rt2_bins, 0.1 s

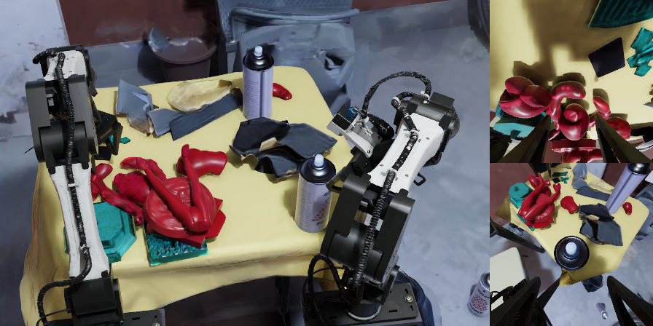R 188 -223 191, 44 55 -71, 77 -64 -1, 94. L 379 236 62, -16 -16 -97, 75 -67 -1, 62. Camera -576 51 1125, 65 -8 -76, -12 -99 0

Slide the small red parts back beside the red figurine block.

0 128 128 128 128 128 128 0 126 127 128 127 128 128 87
